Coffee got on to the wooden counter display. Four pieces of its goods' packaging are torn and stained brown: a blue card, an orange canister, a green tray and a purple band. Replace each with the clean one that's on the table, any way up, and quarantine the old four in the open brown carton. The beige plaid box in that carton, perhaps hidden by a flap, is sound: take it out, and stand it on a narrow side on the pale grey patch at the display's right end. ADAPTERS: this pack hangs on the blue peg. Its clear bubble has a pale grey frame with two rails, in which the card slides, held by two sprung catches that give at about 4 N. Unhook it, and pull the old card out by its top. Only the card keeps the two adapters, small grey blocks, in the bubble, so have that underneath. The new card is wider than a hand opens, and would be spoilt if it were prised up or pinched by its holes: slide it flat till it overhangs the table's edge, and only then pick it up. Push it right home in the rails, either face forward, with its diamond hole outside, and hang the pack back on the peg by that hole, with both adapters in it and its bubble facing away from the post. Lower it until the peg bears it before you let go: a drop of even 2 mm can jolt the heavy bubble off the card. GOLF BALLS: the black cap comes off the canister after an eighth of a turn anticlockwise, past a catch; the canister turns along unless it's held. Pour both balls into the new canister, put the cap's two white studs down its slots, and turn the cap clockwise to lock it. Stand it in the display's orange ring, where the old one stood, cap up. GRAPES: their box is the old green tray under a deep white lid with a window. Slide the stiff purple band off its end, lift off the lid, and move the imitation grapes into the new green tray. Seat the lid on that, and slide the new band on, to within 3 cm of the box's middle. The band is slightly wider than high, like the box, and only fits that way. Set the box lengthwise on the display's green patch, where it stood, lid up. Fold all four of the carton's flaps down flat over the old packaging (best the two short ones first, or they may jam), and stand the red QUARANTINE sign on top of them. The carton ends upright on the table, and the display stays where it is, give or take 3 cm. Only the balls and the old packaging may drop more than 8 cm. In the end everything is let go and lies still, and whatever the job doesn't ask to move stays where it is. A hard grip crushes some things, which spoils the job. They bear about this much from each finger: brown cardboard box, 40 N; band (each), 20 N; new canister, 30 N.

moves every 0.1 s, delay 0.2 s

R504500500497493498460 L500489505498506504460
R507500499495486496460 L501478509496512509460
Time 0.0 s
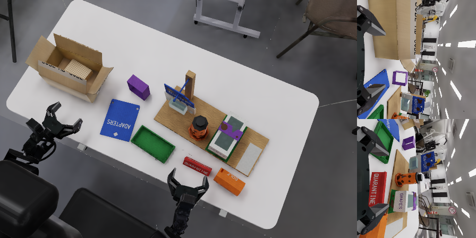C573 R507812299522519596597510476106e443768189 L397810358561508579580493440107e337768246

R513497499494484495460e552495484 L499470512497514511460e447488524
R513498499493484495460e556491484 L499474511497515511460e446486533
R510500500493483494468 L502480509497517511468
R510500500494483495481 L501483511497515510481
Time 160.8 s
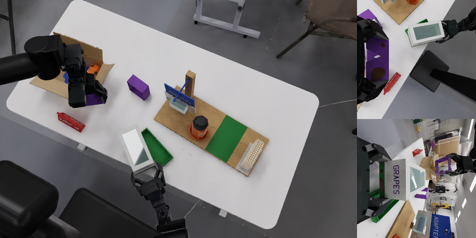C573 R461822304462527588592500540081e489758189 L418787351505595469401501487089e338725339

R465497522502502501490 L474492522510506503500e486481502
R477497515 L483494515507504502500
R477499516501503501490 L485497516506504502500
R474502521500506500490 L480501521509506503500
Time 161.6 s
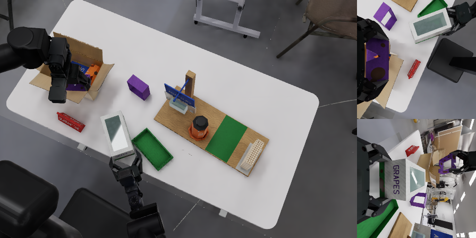C573 R440823318471526592595499530081e475767197 L401784367496600493400496504089e330718339

R470505524501509502490 L478508529510506503500
R478504516500505501490 L486504518506504502500
R481503515501505501490 L486505518506503502500
R480506518501507500490 L482508526508505502500
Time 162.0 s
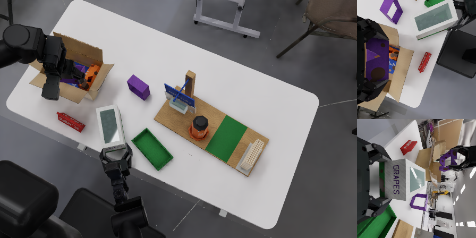C573 R433826325481526595598500520081e465771202 L395787376493600505401492511089e329717339

R473507521500507501490 L478509529509506503500
R482503515500505501490e491503522 L486504518506503502500
R491504508e503501517 L486506517506503501500
R497508504 L482509525509506502500
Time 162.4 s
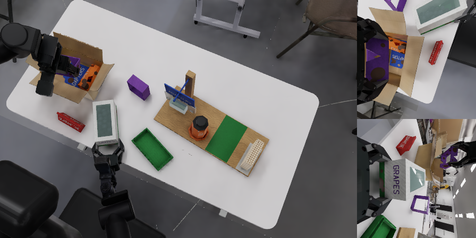C573 R426829331491527596600500510081e456773209 L389790385490598517402488517089e328716339

R499512502 L478511527509506503500
R497506502 L483519522507505502500
R497501502 L486527517505503502500
R498501500e509499507 L490524509503502502500
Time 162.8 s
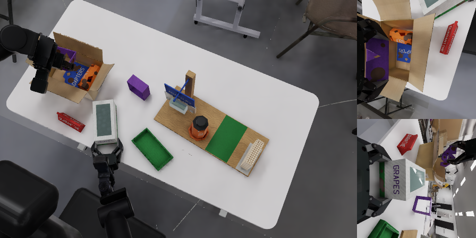C573 R425833332491526596600500509081e457773214 L382794395490595530404483523089e327716338

R498501500e511499507 L496523502
R498501499 L499525500
R498501499 L499525499
L499514499
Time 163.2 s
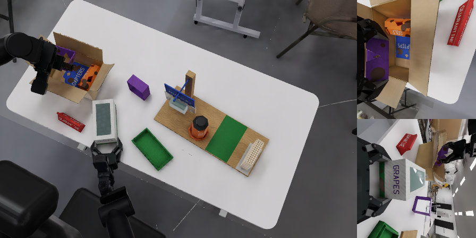C573 R424833333491526596600500509081e458773216 L379804399490593535405480525089e328719338

L499511499
Re510499507 L500512500
Re511499508 L500512499
L500510500
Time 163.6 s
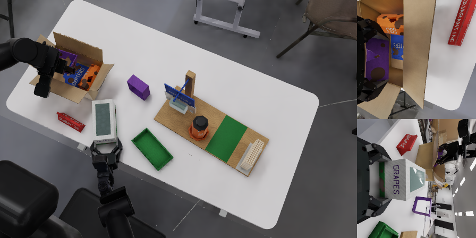C573 R424833333492526596600501508081e459773216 L379811399489593534405480525089e330722338

L500508500
L500508500
L500508500
L500508499
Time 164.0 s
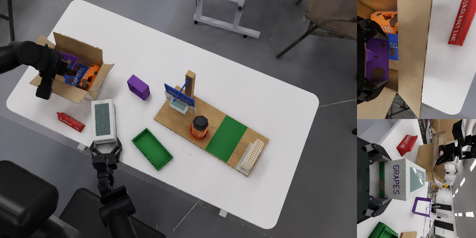C573 R424833333491526596600500510081e461773217 L379814399489593534405480525089e331723338

Re508499506 L500505499
Re507499506 L500502500
hold
hold
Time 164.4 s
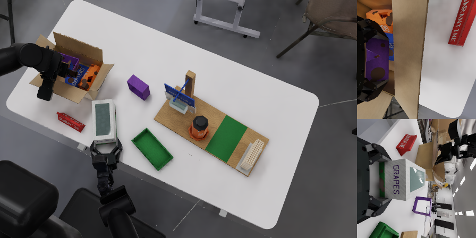C573 R424833333491526596600500509081e462772218 L379817399489593534405480525089e332724338

hold
hold
R501500500500501500514 L500500500500500500514
R500500500500500500513 L500500500500500500511
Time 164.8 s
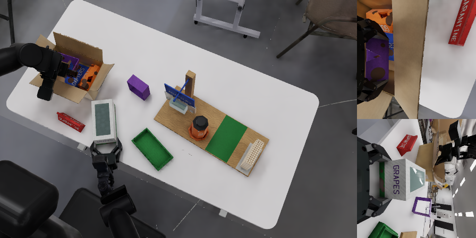C573 R424833333491526596600500509081e463772219 L379817399489593534405480525089e332724338

R500500500500500500511 L500500500500500500508
hold
R500496502 L500490500
R500493504 L500480500
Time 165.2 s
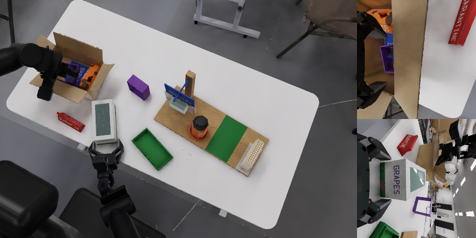C573 R424833332491526596600500509093e463772219 L379817399489593534405480525100e332724338

R499488507e511498505 L500470501
R498484510500499500500e513497506 L500464502
R497487508 L501477502
R498488506 L501479502
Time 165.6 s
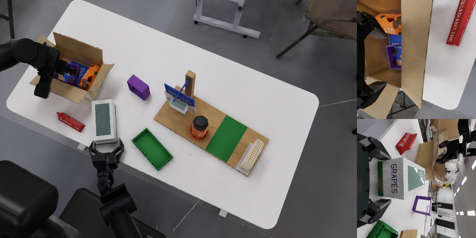C573 R424832334492528596600500508093e465772219 L379809399489594534405480525100e330721338

R498490505 L500478499
R498488507 L500475502
R498491505 L500486501
R499494503 L500489501
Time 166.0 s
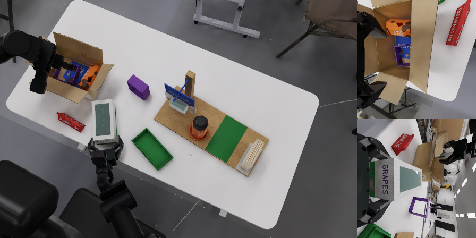C573 R424828335491528596600499510093e467771220 L379800399489593534405480525100e327718338

R500496502e505499505 L499488500
R500496502e506498505 L500487501
R498495502 L500489500
R499498501 L500491500
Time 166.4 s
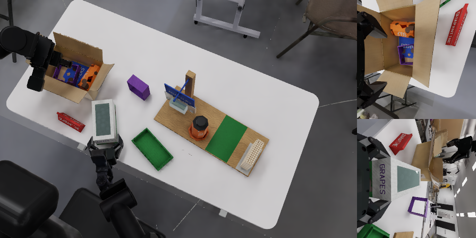C573 R424827336491528596600500509093e468771221 L379795399489593534405480525100e326716338

L499492500
L500492500
L500491500
L500494500
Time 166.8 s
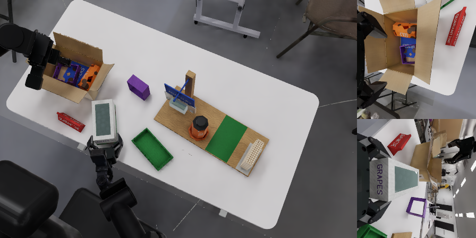C573 R424827337491527596600500510093e469771221 L379791399489593534405480525100e326715338

L499497500
hold
hold
hold
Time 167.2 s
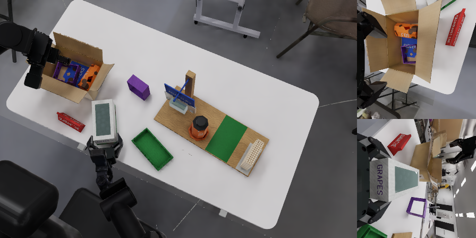C573 R424827337491527596600500510093e469771221 L379790399489593534405480525100e325714338

R500500500500500500460
R500500500500500500460
R500500500500500500460
R500500500500500500460
R500500500500500500460
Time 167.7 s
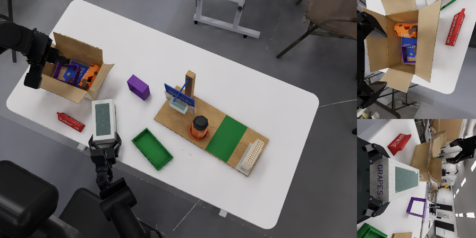C573 R424827337491527596600500510081e469771221 L379790399489593534405480525100e325714338

R500500500500500500460
hold
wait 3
R500493500 L511503490497497499486
R500486500 L521506479493495497486
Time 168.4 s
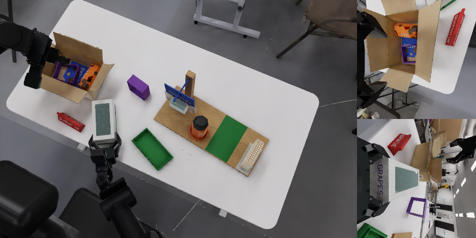C573 R424827337491527596600500510081e469771221 L379790399489593534405480525100e325714338

R499480500 L527509473492495497490
R499487501 L515506485495497499500
R500481501 L516506484495497499500
R500473500 L520506478493494498500
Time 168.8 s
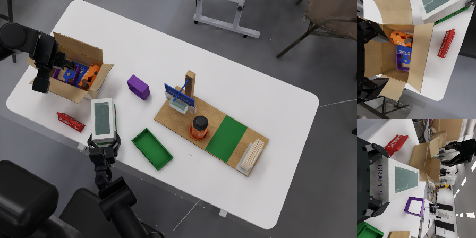C573 R424822336491527596600500510081e472770220 L386791392490596525403485520086e328716339

R500464501 L526508473492495497500
R501477501 L515506484495497498500
R511484496501499500490 L516506484495497499500
R520486489500498500490 L521507478493495498500
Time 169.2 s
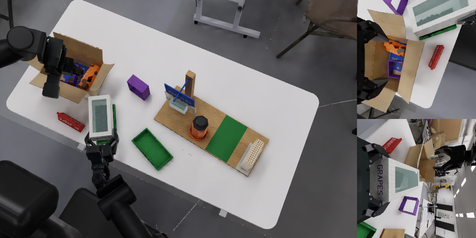C573 R424812336491527596600500510081e478768217 L394793383492599515402490514086e331719339

R525483487500497500490 L527508473491495497500
R515489492 L515505484495497499500
R519495491501498500490 L515505485496497499500e507511498
R525497486501496500490 L520507479493495498500e508514498
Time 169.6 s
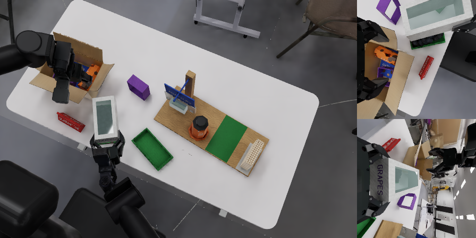C573 R430808332488528595599500513081e485765213 L401795375493600506401493508086e334721340

R534500482500496499490 L526509472491494497500
R521500487 L516506483495496498500
R521500487500498500490e510491484 L516506483495497498500
R524498484500496501490e513488480 L520508478493495498500
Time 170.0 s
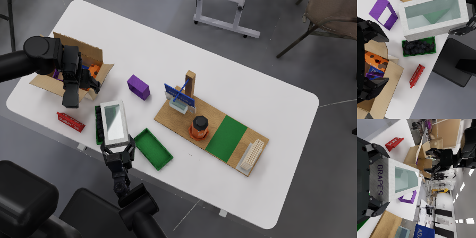C573 R440807327483527595598499517081e493761207 L409797367496600496400496502086e338725339

R534500481500497500490 L524511474492495498500
R521500487 L516508483495497499500
R521501487499498499490 L512515487496498499500
R526500484499496500490 L513523486495496498500
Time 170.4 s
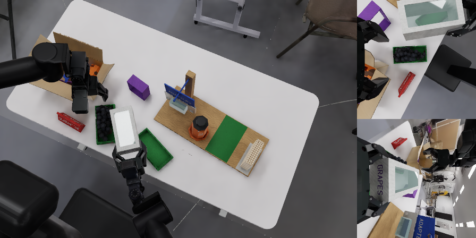C573 R450807321479527594598500522081e498755201 L416800359499599487400499496086e341729339

R533499482500497500490 L515529482494496498500
R521501487 L509520487496498500500
R521503487500498499490 L503509494
R526500484500496500490 L501502499
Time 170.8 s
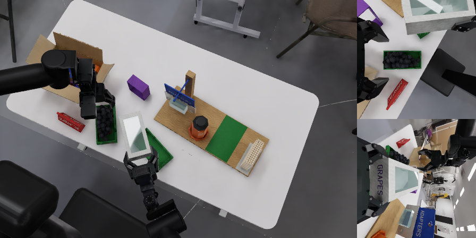C573 R460806315475527593597500526081e504749197 L422808354502598481400501491086e345732337

R535502481499496499490
R523502487
R522502487500498499490
R525500483500496500490
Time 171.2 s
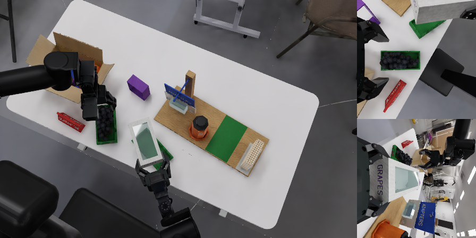C573 R470806309470527592595500531081e507744193 L422809353502598480400500491086e346733337

R534503481499497499490
R523502488e501494492
R522502487500498499490e500495492
R526500483500496500490
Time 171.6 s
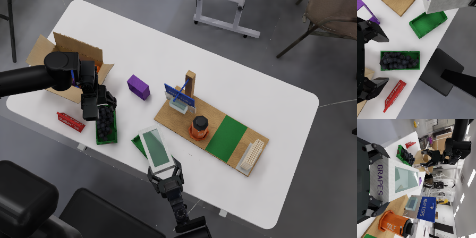C573 R482806303466527590594500535081e510739190 L422809353502598480400500491086e346733337

R534502481499497500490
R522501488
R521502487499498499490
R526501484500496500490
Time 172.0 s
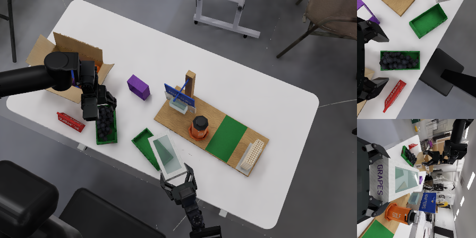C573 R491806297462527589592500539081e511737189 L422809353502598480400500491086e346733337

R535502481500497499490
R522501488
R522501488500498499490
R526500484500496500490
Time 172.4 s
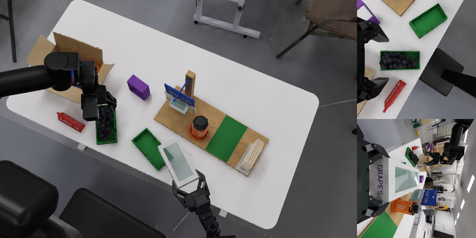C573 R501807291458527587590500543081e512735188 L422809353502598480400500491086e346733337

R531501484499497499490
R521500491
R517499492501498500490
R516499492
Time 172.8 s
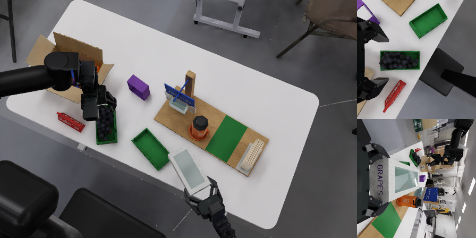C573 R511807285454528585588500547081e512735189 L422809353502598480400500491086e346733337

R517500493500499499490
R512500495
R510499496500499500490
R507499497
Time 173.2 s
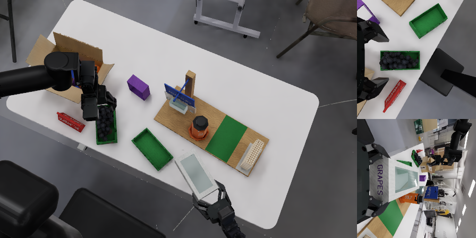C573 R517807281452528583587500550081e511736190 L422809353502598480400500491086e346733337

R507499498e496506500
R506499498501499500490e496507500
R506501496
R506501496
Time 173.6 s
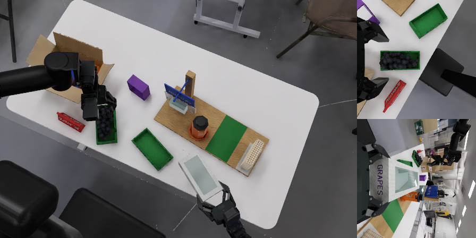C573 R520806280451527583586500551081e511737190 L422809353502598480400500491086e346733337

R504499498
R502499500
hold
hold
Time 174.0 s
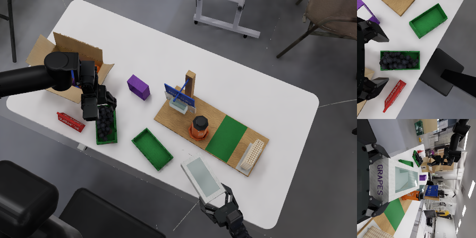C573 R522807278451527583586500551081e510738190 L422809353502598480400500491086e346733337

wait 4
L498515498
L497527497500499500500
L496528495
L498522495
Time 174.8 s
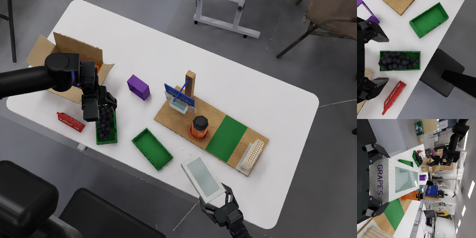C573 R522807278451527583586500551081e510739190 L422813353502598481400500490086e347734337

L500519496
L500516497
L500510498
L500508498
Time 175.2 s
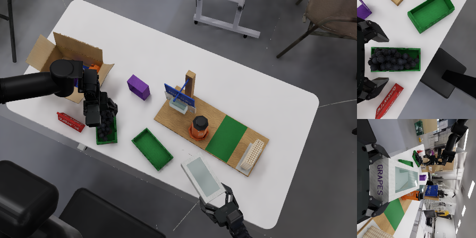C573 R522807278451527583586500551081e510739190 L421822351502598480401500490086e348738335

L500508498
L500508498
L500508499
L500508499
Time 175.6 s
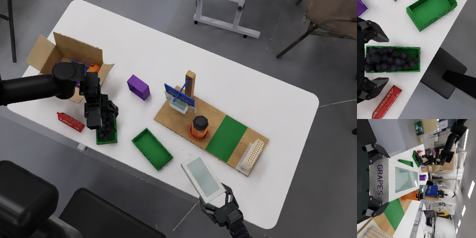C573 R522807278451527583586500551081e510739190 L421825351502598480401500490086e349739334

L500507499
L500505499
L501502499
hold
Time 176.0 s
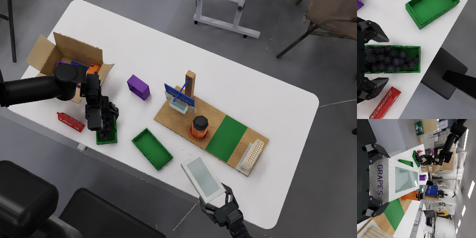C573 R522807278451527583586500551081e510739190 L421828350502598480401500490086e350740334

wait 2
L500500501500500499494
L500500501500500499494
L499500501500500500488
L500500501500500500488
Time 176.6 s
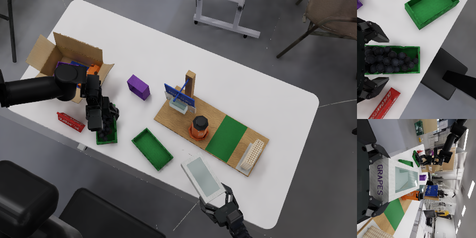C573 R522807278451527583586500551081e510739190 L422829350502598480401500490083e350740334

L500500500500500500488
L500499500500500500488
L500499500500500500488
L500500500500500500488
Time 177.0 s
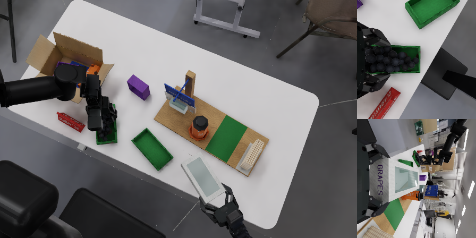C573 R522807278451527583586500551081e510739190 L422829350502598480401500490068e350740334

L500500500500500500488
L500500500500500500488
L500501500500500500488
L500501500500500500488
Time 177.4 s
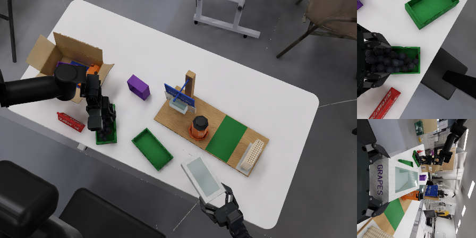C573 R522807278451527583586500551081e510739190 L422828350502598480400500490058e350740334

L499501500500499500494
L499501500500499500494
L500501500500500500494
L500501500500500500504
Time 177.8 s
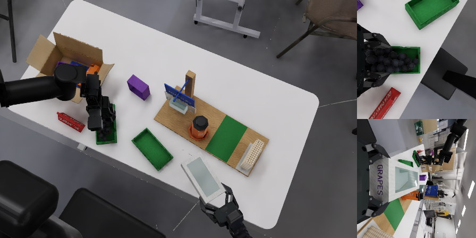C573 R522807278451527583586500551081e510739190 L422828350502598480401500490057e350740334

hold
hold
L499488500
L499476500
L512472495500496499500
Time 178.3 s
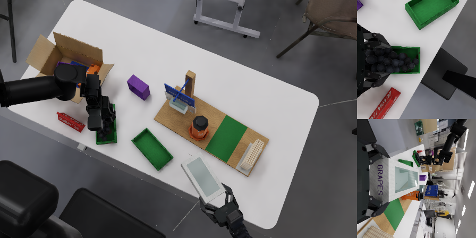C573 R522807278451527583586500551081e510739190 L421828350502598480401500490057e350740334

L523475489501492499500
L530486482500490499500
L533495480499490499500
L531499479499490500500
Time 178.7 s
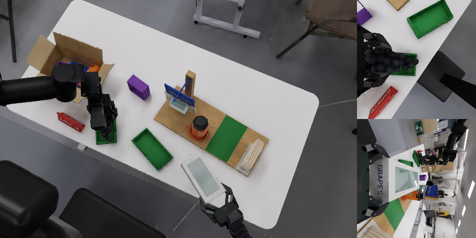C573 R522807278451527583586500551081e510739190 L427819348504598481402500481057e348739334

L531499480500490500500
L532499479500490499500
L531499479499490499500
L531499480499490499500e523515488
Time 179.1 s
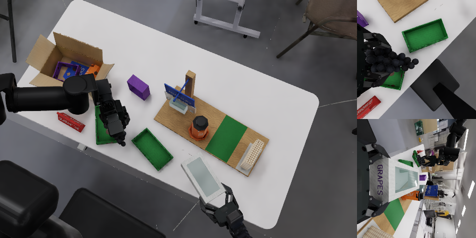C573 R522807278451527583586500551081e510739190 L439818341507598482406500465057e355743332

L533498480500489500500e526514486
L531499479499489500500
L531499479499490499500
L532499481499489499500
